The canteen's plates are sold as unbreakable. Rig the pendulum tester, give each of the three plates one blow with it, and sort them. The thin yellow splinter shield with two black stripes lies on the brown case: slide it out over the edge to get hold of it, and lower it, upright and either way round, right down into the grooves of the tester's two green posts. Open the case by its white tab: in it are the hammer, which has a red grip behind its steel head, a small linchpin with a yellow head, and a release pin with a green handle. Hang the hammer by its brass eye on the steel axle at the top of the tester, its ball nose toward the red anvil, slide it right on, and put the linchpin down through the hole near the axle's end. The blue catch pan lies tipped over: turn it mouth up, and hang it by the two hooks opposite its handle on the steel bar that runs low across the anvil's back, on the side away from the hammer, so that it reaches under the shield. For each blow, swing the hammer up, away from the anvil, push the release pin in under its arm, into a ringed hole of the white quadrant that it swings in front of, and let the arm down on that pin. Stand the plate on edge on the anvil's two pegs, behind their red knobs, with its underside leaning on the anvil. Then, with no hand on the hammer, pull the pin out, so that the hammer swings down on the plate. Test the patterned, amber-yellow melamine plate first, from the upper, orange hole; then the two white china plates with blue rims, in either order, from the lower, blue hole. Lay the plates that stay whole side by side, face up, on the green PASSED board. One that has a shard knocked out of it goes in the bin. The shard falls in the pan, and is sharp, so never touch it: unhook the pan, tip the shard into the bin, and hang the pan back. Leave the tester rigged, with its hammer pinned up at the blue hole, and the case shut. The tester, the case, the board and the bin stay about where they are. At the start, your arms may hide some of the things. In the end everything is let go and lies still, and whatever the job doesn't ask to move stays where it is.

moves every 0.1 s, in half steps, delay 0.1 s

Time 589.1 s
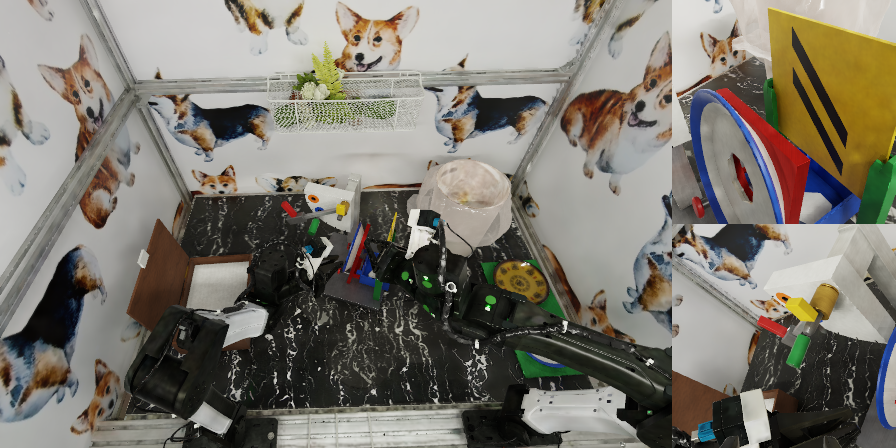C551 R519641353450526582572565524035 L503680368582518555555503417019

R498500492500496504500 L487570496483492511500
R500498491500496504500 L487572496483492511500
R498500492500496504500 L487572496483492511500
R498498492500496504500 L487572496483492511500
R498498492500496504500 L487572496481490512500
R498498492500496504500 L487574496481490512500
R500498491500496504500 L487574496481492512500
R500500500500500500500 L500500500500500500500
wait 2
L496518500
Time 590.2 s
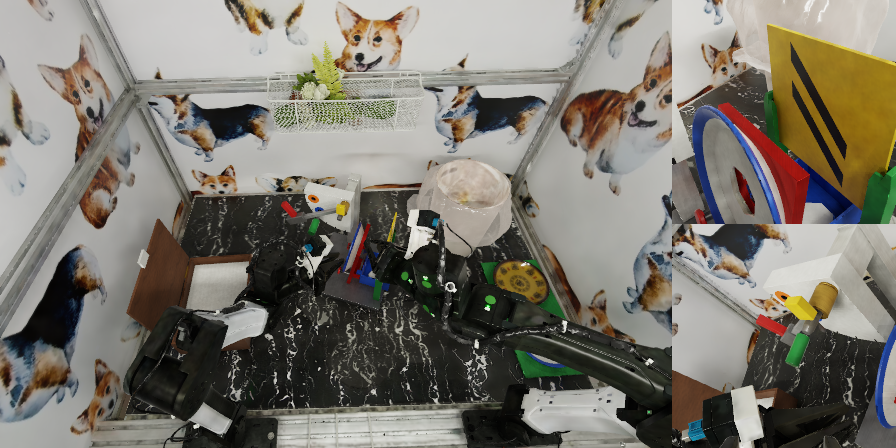C551 R519642353450527582573564524035 L504676368583514555554506416019

R500494500 L496534500491496505500
R500494500 L495536498489496506500
R500494500 L495536498489496506500
R501494497 L496536500489496506500
R498494492503496505500 L496538500489496506500
R499494489501496506500 L496536500489496506500
R499494489501496506500 L495536498489496506500
R500494491501496506500 L495536498489496506500
R500496491501496506500 L496536500489496506500
R498496492501496506500 L496536500489496506500
R498496492501496506500 L496536500489496506500
R498496492501496506500 L495536498489496506500
R498496492501496506500 L495536498489496506500
R498496492501496506500 L496536500489496506500
R498496492 L496536500489496506500
